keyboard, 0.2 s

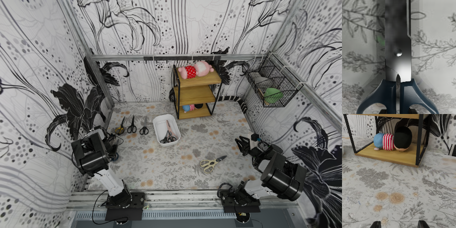R 417 760 427, -49 16 86, 87 2 49, 35. L -383 869 367, 4 100 -7, 100 -4 3, 16. Camera 893, 0 77 64, 100 1 0

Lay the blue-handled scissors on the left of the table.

L> a2 f4 s1 x16
